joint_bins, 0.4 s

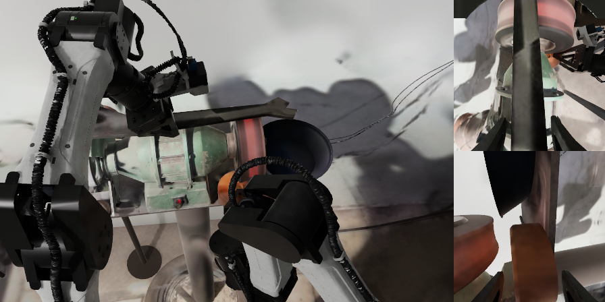R joints 45 130 26 82 56 108, 342 -72 19, 96 -21 -21, -20 4 -98, 60. L joints -14 120 131 -86 24 73, 409 47 244, 12 -46 -88, -99 -4 -12, 50. Camera -74 43 765, 60 -12 -79, -20 -98 0

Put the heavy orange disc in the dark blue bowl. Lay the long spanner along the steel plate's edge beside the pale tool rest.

128 128 128 128 127 128 54 128 126 125 131 128 128 28
